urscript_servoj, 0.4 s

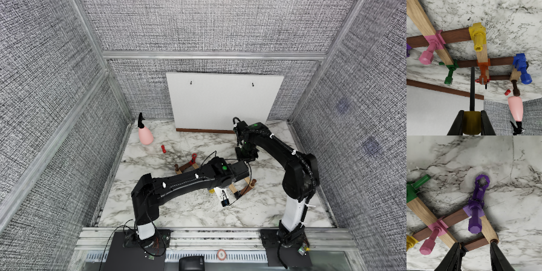R joints 25 110 96 -76 0 21, 330 -151 121, 0 0 -100, 6 -100 0, 36. L joints -66 104 94 -74 -28 93, 219 13 171, 48 12 -87, -36 93 -7, 19. Camera -124 59 886, 64 0 -77, 0 -100 0
servoj([0.4325, 1.9232, 1.6767, -1.3311, 0.0043, 0.3622]) # right
rq_move(158) # right
servoj([-1.1489, 1.8134, 1.6330, -1.2911, -0.4962, 1.6205]) # left
rq_move(203) # left

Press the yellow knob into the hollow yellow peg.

servoj([-1.1699, 1.8496, 1.6011, -1.2902, -0.5187, 1.6292]) # left
rq_move(240) # left
